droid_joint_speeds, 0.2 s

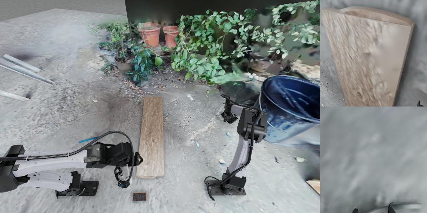R joints -16 127 88 -29 22 42, 460 -593 18, 24 -45 -86, -88 -47 1, 25. L joints -73 75 50 -35 -3 103, 105 95 117, 20 -46 -87, -4 88 -47, 80. Camera -125 -29 823, 67 -1 -74, 0 -100 2

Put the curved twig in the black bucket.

[0.00, -0.08, 0.11, -0.20, 0.00, -0.01, 0.73, 0.32, -0.19, -0.29, 0.35, 0.43, 0.05, 0.13]
